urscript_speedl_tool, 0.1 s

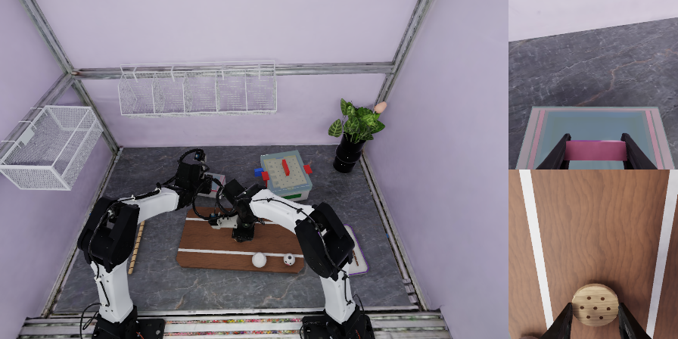R -54 838 401, -21 98 1, 7 1 100, 43. L -200 805 623, 14 62 77, 98 1 -18, 46. Camera 881, -1 77 64, 100 1 0

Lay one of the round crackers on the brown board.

speedl(in_tool([0.000, -0.004, 0.009, 0.00, 0.00, 0.00]), a=5) # right
rq_move(255) # right
speedl(in_tool([0.000, 0.000, 0.000, 0.00, 0.00, 0.00]), a=5) # left
rq_move(253) # left
